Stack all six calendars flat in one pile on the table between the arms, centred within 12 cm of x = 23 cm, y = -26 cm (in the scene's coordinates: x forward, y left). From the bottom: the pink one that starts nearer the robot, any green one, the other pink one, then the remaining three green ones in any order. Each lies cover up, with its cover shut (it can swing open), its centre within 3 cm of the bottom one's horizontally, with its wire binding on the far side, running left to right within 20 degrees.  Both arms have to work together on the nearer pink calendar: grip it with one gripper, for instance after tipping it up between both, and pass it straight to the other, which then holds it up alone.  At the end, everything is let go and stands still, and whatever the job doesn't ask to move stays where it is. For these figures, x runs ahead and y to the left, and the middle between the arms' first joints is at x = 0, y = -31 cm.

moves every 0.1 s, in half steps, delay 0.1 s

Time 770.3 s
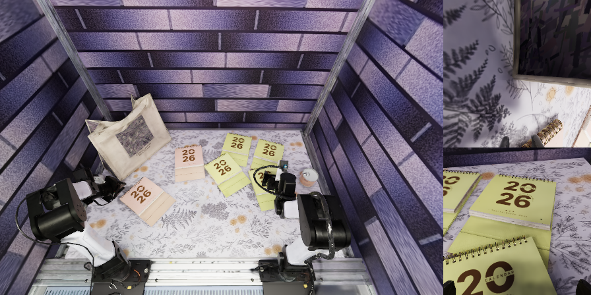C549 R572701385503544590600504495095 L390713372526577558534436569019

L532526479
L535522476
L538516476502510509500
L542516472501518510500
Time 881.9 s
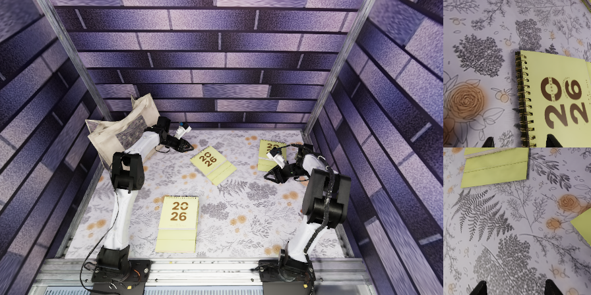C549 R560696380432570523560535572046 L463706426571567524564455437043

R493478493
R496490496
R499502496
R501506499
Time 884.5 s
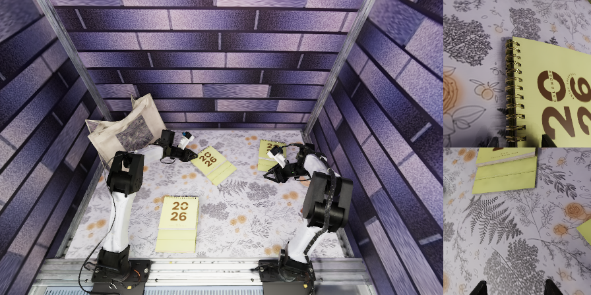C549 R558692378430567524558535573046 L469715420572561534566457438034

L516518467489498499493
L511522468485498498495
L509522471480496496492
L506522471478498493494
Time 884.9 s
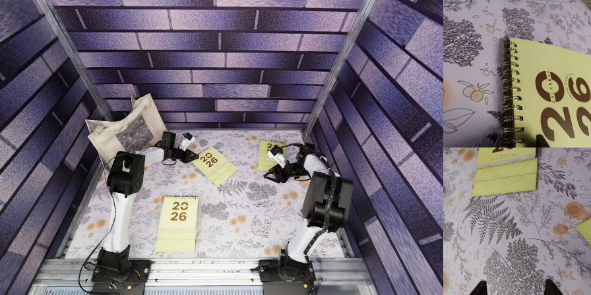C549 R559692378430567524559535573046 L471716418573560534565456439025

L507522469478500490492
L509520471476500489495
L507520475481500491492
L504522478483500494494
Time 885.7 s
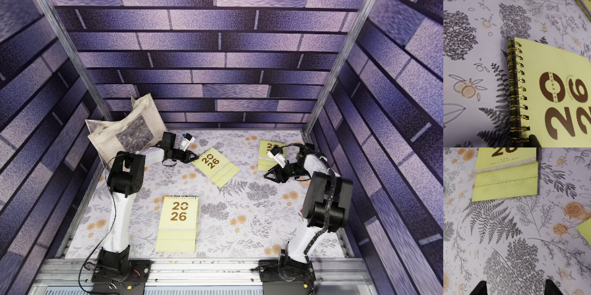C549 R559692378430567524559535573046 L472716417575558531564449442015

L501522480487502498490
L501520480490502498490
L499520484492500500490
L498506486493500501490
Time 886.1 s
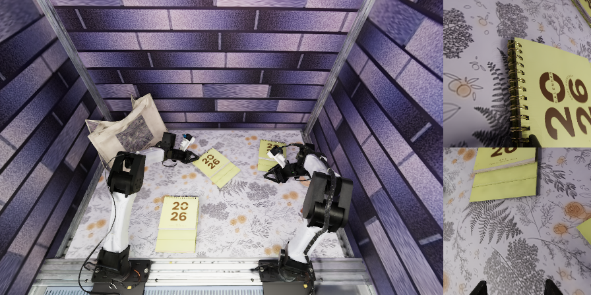C549 R559692378430567524559535573046 L472716416576557530562447443015

L498490489494500503490
L498462489493500504490
L498436491494500503490
L496426493496498504490
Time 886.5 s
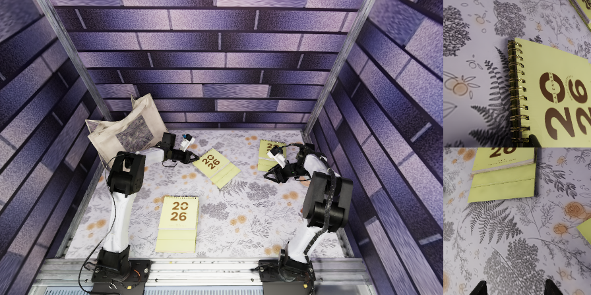C549 R559692378430567524559535573046 L472716415577557528562445444015

L499418499
L500420508507498502490
L499422517513498502490
L502422523517498501490
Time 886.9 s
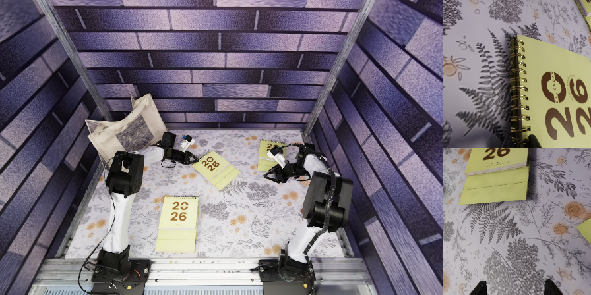C549 R559692378430567524559535573046 L472715411576561523562441449015

L500424524518498499490
L500424524518498499490
L502424526518498499490
L502428526518498499490
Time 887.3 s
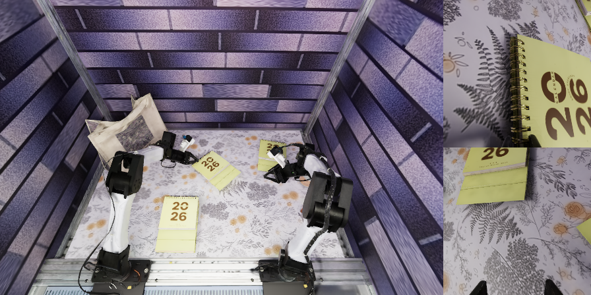C549 R559692378430567524559535573046 L472714411576562522563440450015

L503434530523500498490
L504446526520500498490
L503468519514500498490
L501490510507500499490
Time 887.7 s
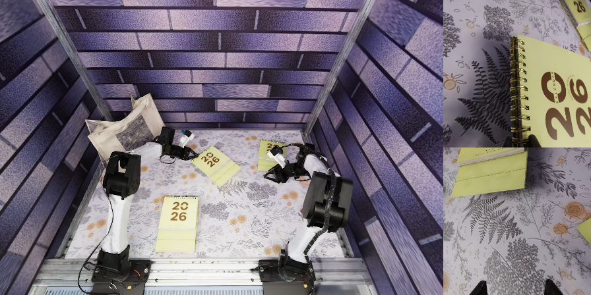C549 R559692378430567524559535573046 L472706413575560526563444447015

L500504506
L500506503
L500506503
L499508501
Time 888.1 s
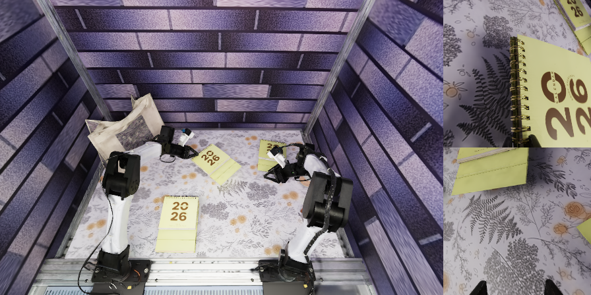C549 R559692378430567524559535573046 L472705414576559528563445446015

L500508500
L500508500
L500508500
L499508499
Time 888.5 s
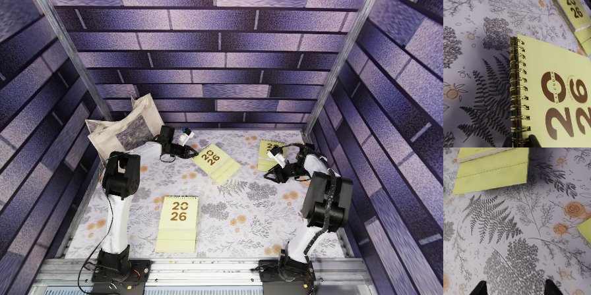C549 R559692378430568524559535573046 L472705414576559528563445445015

L499508499
L499508499
L495496486500506503490
L490484471501512504490
L475454434502526509490
L464422398505538512490
L450410359507552507490
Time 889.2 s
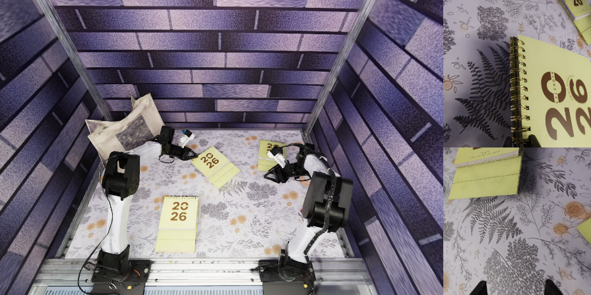C549 R559692378430568524559535573046 L471704410575562523562448441015

L443418330506562503490
L439458302496572498490
L440492285487576498490
L443504279483578496490
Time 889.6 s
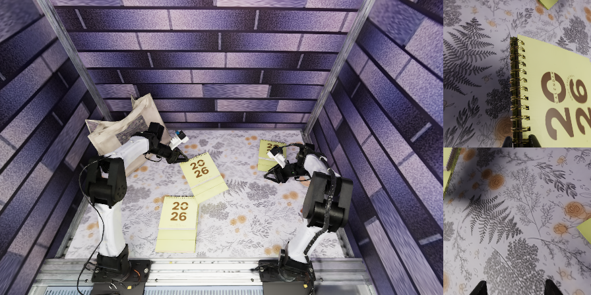C549 R559692378430568524559535573046 L461692393575565509545458421015

L445496275482578495490
L456494308483564491490
L463500340485552492490
L474514388485532495490
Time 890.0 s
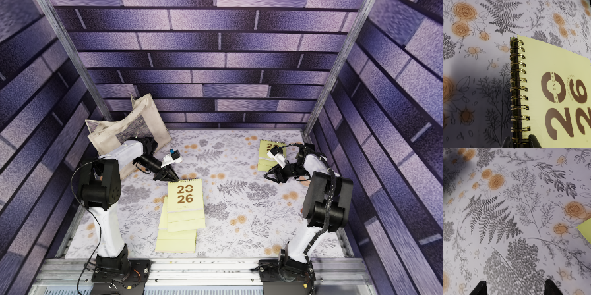C549 R559692378430568524559535573046 L454695369573566481516457411015

L484522423485518498490
L489516446485508498490
L491516457483506499490
L492512464486504499490
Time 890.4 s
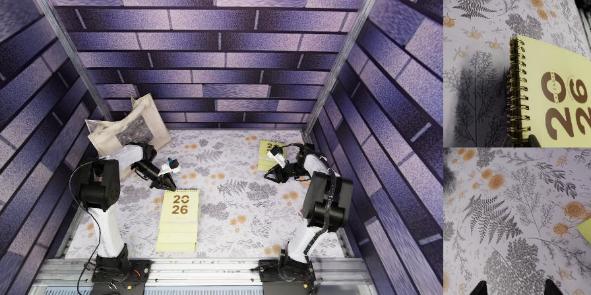C549 R559692378430568524559535573046 L452698362572564474506456410015

L490510466486504499490
L490510466486504499490
L490510466484504501490
L490510466486504502490
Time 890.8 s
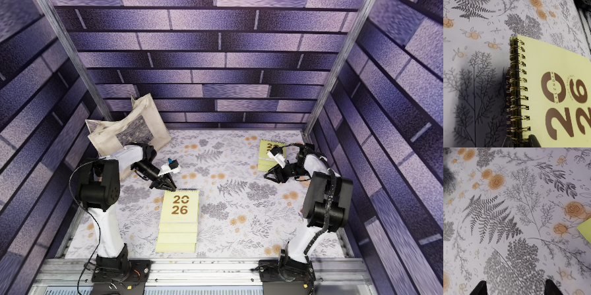C549 R559692378430568524559535573046 L452698361573564474506457410015

L492510467486504502490
L492508470486502502490
L494504476489502502490
L495502483489500502490
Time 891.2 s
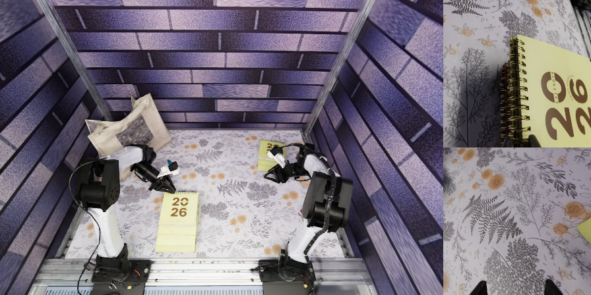C549 R559692378430568524559535573046 L451699359572563472504455411015

L498500489491500502490
L500500492493498501490
L500498494493498501490
L502498496494496500490
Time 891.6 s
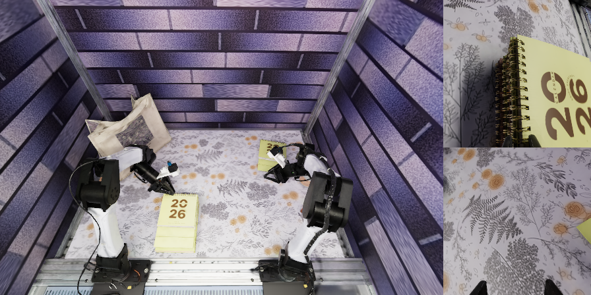C549 R559692378430568524559535573046 L451700358571563470504454411015

L503496497494496500490
L501496499
L503496500
L503496500
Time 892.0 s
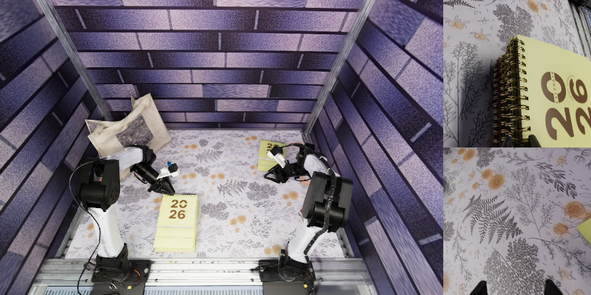C549 R559692378430568524559535573046 L451700357571563469504453412015

L503496500
L503496500
L503496500
L501496501
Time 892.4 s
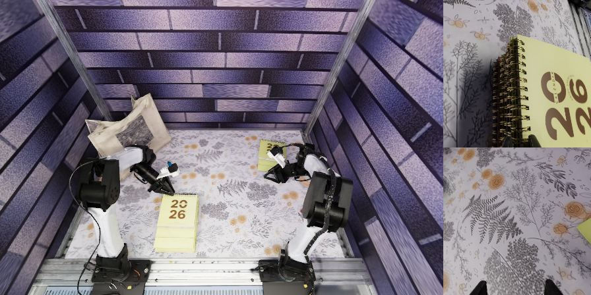C549 R559692378430568524559535573046 L451700357571563469505451413015

R508502515500506500500 L503496500500500497514
R516506529500512497500 L501494501500500497509
R539512570502532496508 L501490504501500499518
R561514606505550493508 L499490511506502500510
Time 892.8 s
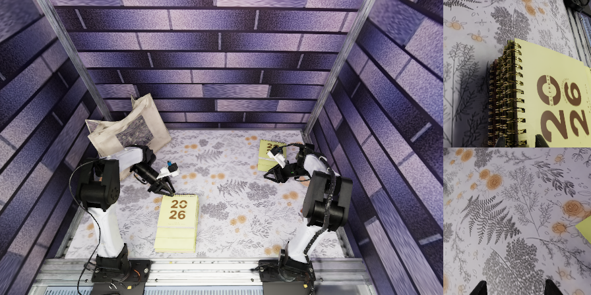C549 R559694379431568524561537571047 L451699356572561468505449414027

R582514641508566490513 L499480517508502500514
R594510666511576488509 L499470523508502500509
R602504681515580487513 L497460527514502498500
R606502685515584487509 L497454527519502497500
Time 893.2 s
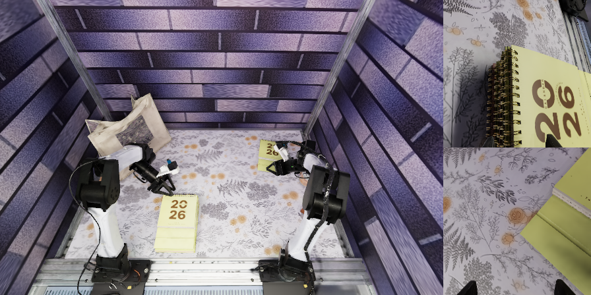C549 R569700395443571541580536549063 L451696357573561468505448415042

R607498684516586485513 L462462515514480504500
R606496679516586485509 L429466505509458510500
R593490659516576488510 L391480490511432515500
R579484641516568488506 L376496488516418518500
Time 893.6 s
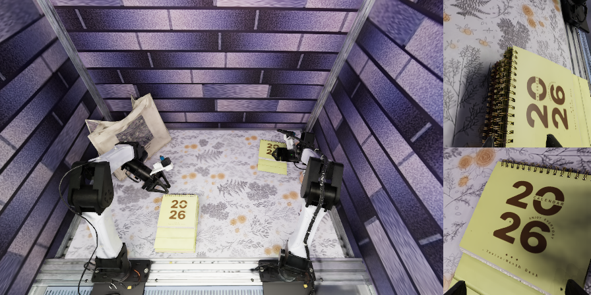C549 R584706418468574559594530514079 L444691356576561478518447417043

R563480605515552489505 L370514488520410522500
R547476579516540491500 L366522498523408525500
R530474551515526492500 L360524503523410528500
R519472539513516494500 L354526506520410531500
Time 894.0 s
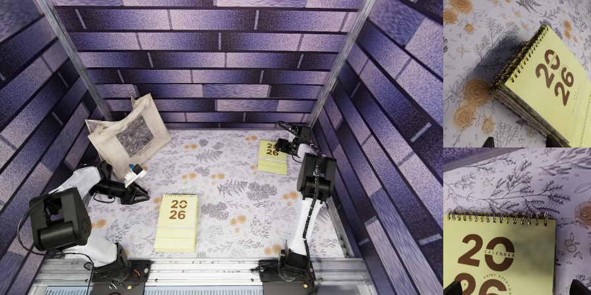C549 R591708430485575565596526492085 L425690347574565517559450437043

R512468535513508494500 L364526505517420531500
R508468533514506495500 L377522504514430530500
R506470530513504494500 L403516509511452527500
R504472529513502494500 L422512512510466526500
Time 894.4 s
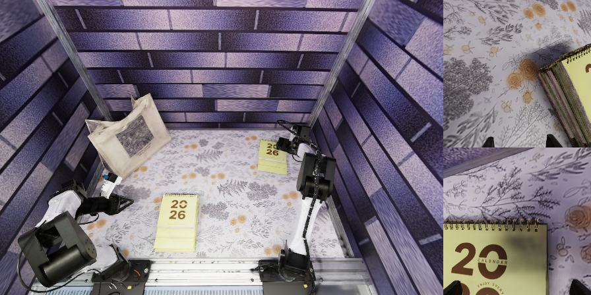C549 R593707431489574566596526488085 L408693343555568548584455469043

R502474526512502495500 L445510514509482524500
R502480520510500496500 L461508514507492523500
R501490510 L470504514507498523500
R503498503 L471504516507500523500
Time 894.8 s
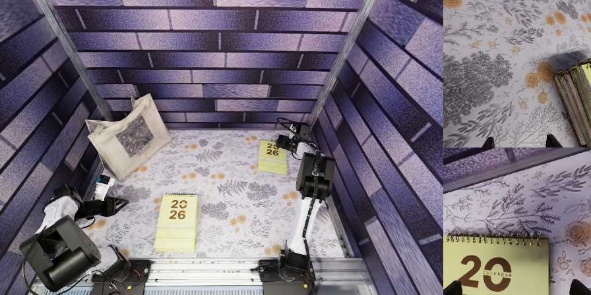C549 R593704434490571570596525488085 L404694343548569554587456478043

L472504514507500523500
L472504514507500523500
L475502512508500520500
R500504497 L482502510505500514500
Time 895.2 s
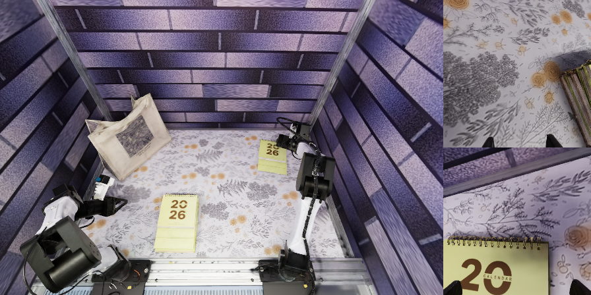C549 R593704435491570570596524489085 L402694343544571555589461478043

R500504497 L490502507502500509500
L496502504
hold
hold
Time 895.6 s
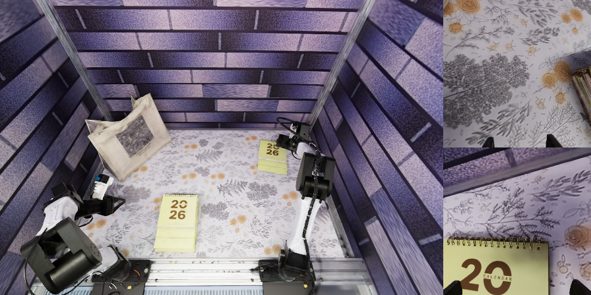C549 R593704435491570570596524489085 L400694344540572556592467478043

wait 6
R507512502
R514524506
R514540509
R515546513501502499500
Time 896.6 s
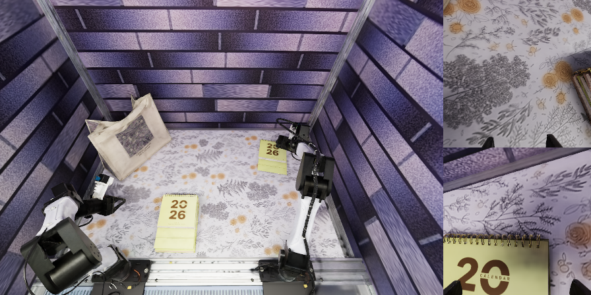C549 R593707435490572569596525488085 L400694344540572556592467478043

R512534516
R508524515507500499500
R496514514507500499500
R487514512507500499500
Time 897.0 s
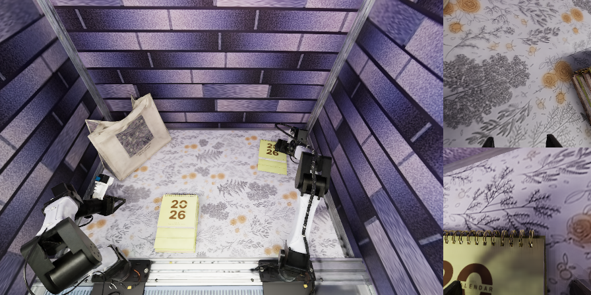C549 R594715436491572569596524487085 L400694344540572556592467478043

R474514510
R464514508
R443514506499496501500
R429514502497492503500
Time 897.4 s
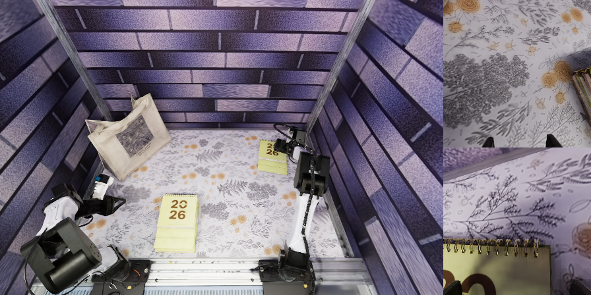C549 R592715438492570571597523488085 L400694344540572556592466478043

R419514500497488503500
R412514499496484504500
R404514495496482504500
R398512495496480504500
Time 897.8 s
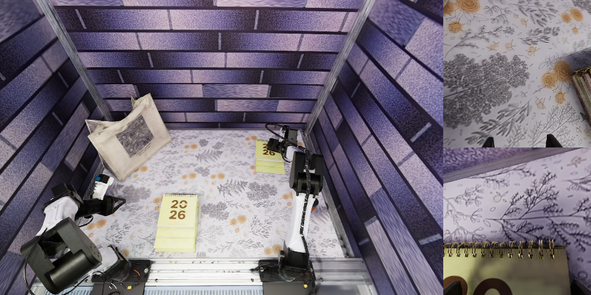C549 R582715440489569571597522493085 L400694344540572556592466478043

R397512491494478505500
R397512485494478505500
R399512484494478505500
R398512482494478505500
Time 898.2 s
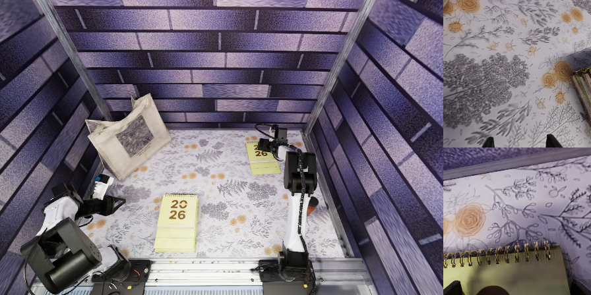C549 R569715441483569570598521502085 L400694344540572556592466478043

R395512476493476507500
R394512472491476505500
R394512469491476505500
R396512465491474505500
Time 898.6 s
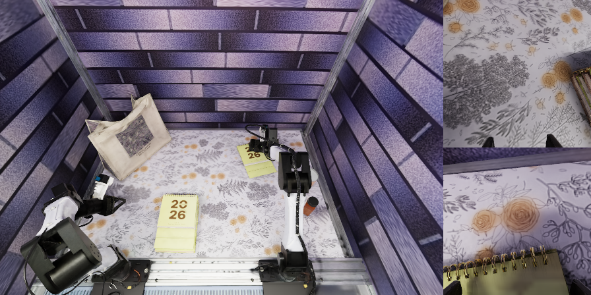C549 R556715440477569569597521511085 L400694344540572556591466478043

R394512461491474505500
R394512458491474505500
R395512452490474507500
R394512448487474506500
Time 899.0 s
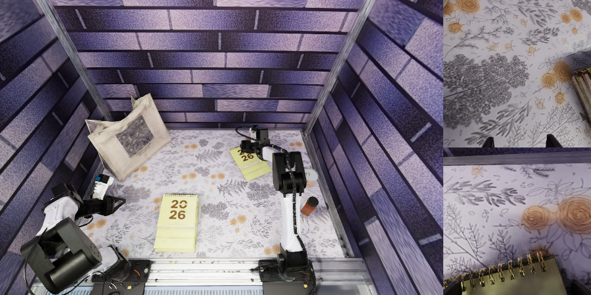C549 R543715439471568567596520521085 L400694344540572556591466478043

R394512445487474506500 L514500512501502499500
R395512441486474505500 L527502524501504499500
R407512442486476505500 L561506558501510499500
R417512441484478506500 L583508589501512499500
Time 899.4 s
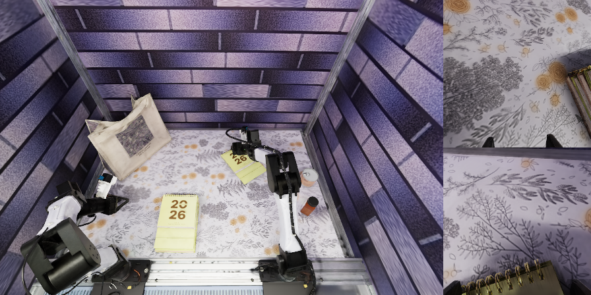C549 R530715436465568565593519530085 L405695346544572554590464475043

R425512441484480506500 L599512615501510499500
R428512438484480506500 L597518631500504500500
R425512438483480505500 L592514646504500502500
R422512435483480505500 L590502662511498503500
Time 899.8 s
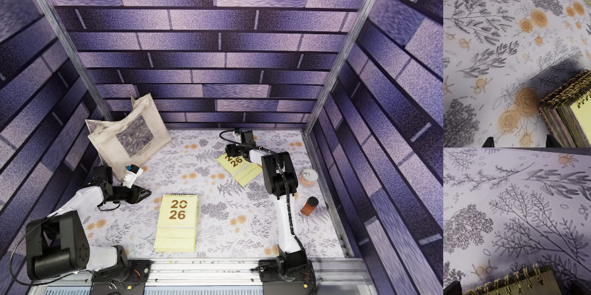C549 R522715434461567563591519536085 L426699358555572542583458462043

R424512437483480505500 L592496670514500504500
R429512437483482505500 L598498668513500502500
R452492447483486505500 L604500665513502502500
R472472455483488505500 L607504660511504501500
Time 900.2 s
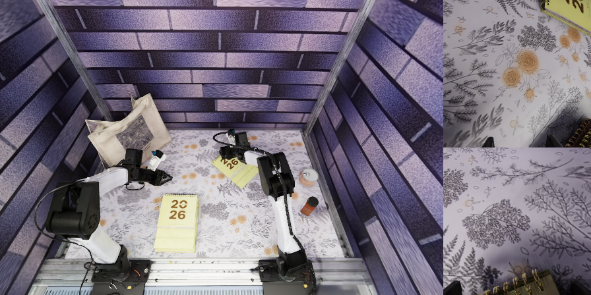C549 R514715431458568560589519542085 L445701379560571537578457456043

R498452448481486506500 L610506654511506501500
R517432441484486506500 L610508651510508499500
R554424416488478508489 L612512644507508499500
R583422395492472510489 L611518637504510499500
